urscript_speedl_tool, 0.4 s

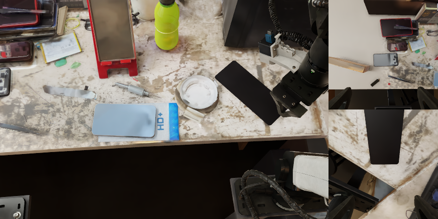R 264 599 296, 2 100 -3, 74 0 67, 86. L -437 393 351, -4 89 46, 100 1 6, 94. Camera 702, 0 91 41, 100 0 0

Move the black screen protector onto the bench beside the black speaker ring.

halt
